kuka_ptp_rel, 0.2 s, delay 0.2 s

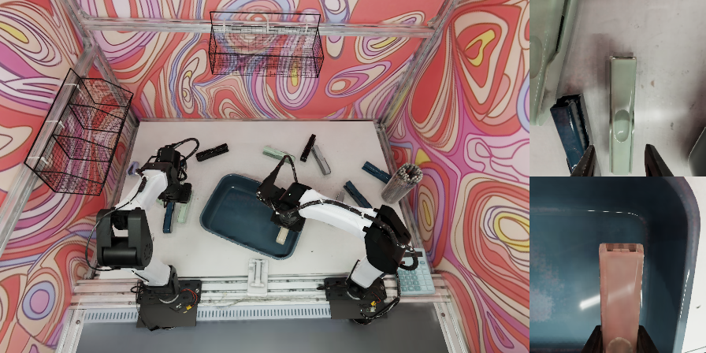R joints 53 94 70 -63 9 77, 201 -84 91, 15 -7 -99, -40 -91 0, 25. L joints -2 91 62 -51 0 4, 305 294 73, 16 -2 -99, -10 -99 0, 40. Camera -156 26 980, 52 -3 -85, -2 -100 3

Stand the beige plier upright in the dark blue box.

R: PTP_REL {A1 0.08, A2 0.64, A3 -2.30, A4 2.95, A5 -0.02, A6 0.09}
R: GRIP(7.6)
L: GRIP(40.2)
